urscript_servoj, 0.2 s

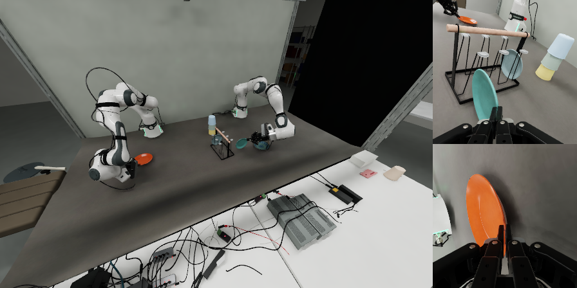R joints -21 48 -3 -90 8 87 -85, 426 -660 29, -68 40 -62, 53 -32 -79, 5. L joints 10 65 -28 -61 -28 86 106, 590 233 130, -58 -69 -44, -81 49 31, 4. Camera 1357 -377 828, -73 30 -62, 39 92 0
servoj([-0.3597, 0.8465, -0.0452, -1.5792, 0.1439, 1.5258, -1.4811]) # right
rq_move(241) # right
servoj([0.1684, 1.1417, -0.4963, -1.0658, -0.4836, 1.5080, 1.8468]) # left
rq_move(243) # left

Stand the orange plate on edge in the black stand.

rq_move(255) # right
servoj([0.1311, 1.1296, -0.5059, -1.0776, -0.4823, 1.5689, 1.8354]) # left
rq_move(255) # left
